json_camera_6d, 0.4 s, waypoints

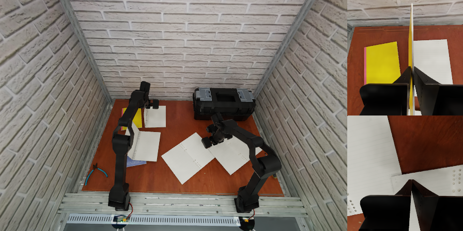R 256 174 945, -6 51 86, 92 -31 24, 0. L -196 -66 1015, -11 13 99, 99 4 11, 2. Camera 890, 1 -63 -78
{"right": {"position": [0.256, 0.174, 0.945], "rotation": [-0.386, -0.807, 0.447, 0.920, -0.305, 0.244], "gripper": 0.000}, "left": {"position": [-0.196, -0.066, 1.015], "rotation": [0.025, -0.991, 0.129, 0.994, 0.039, 0.105], "gripper": 0.002}}

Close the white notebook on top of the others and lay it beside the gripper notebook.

{"right": {"position": [0.250, 0.174, 0.945], "rotation": [-0.386, -0.803, 0.454, 0.920, -0.303, 0.247], "gripper": 0.000}, "left": {"position": [-0.189, -0.066, 1.018], "rotation": [0.049, -0.989, 0.136, 0.986, 0.070, 0.154], "gripper": 0.000}}
